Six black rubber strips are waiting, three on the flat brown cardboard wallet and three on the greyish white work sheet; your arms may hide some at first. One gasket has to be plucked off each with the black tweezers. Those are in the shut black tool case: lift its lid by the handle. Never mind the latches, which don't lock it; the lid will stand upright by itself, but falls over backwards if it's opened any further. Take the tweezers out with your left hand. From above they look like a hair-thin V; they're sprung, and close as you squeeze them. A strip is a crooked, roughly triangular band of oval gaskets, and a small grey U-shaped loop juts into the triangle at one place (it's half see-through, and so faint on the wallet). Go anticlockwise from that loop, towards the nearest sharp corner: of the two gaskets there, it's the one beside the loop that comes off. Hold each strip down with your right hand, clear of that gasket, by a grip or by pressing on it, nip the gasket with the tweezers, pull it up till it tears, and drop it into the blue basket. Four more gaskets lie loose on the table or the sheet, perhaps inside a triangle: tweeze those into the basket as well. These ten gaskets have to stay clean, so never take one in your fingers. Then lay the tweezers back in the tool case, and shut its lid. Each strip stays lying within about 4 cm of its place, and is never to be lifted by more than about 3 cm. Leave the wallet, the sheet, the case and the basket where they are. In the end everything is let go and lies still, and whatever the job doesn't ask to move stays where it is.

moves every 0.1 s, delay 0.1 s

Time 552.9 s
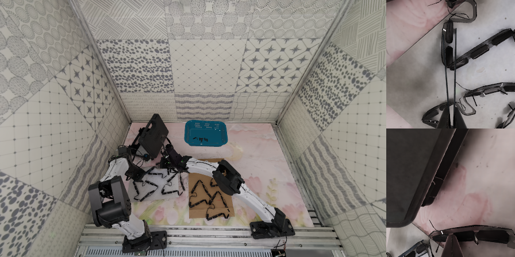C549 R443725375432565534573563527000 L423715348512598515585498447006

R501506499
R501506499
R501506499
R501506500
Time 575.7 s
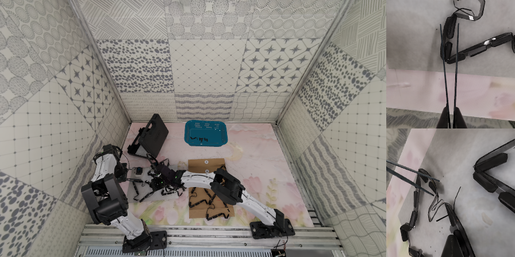C549 R431725338424565504557562554000 L402709340491600502515503401007

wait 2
R501502500 L501505498498499498500
R501504500 L501508498497499498500
R501505500 L502510497496499498500
R501506500 L502512497495498497500
R501506500 L502512497496498497500
R501506499 L502511497496498497500
R501506499 L502509497496499498500
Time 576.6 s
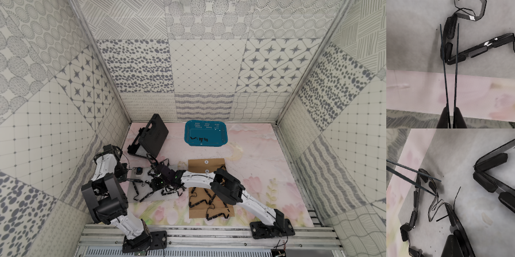C549 R431725338424565504557562554000 L402710340492600501516503401007

R501506500 L502509497497499498500
R501506500 L502509497497499498500
R501506499 L502509497497499498500
R502506500 L502508497497499498500
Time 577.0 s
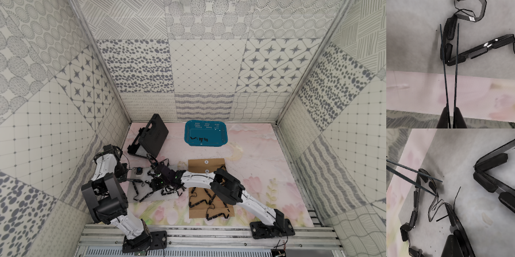C549 R431725338424564504556563555000 L402711340492600500516502401007

R502506500 L501506498497499498500
R502506500 L501503499
R502506499
R503506499
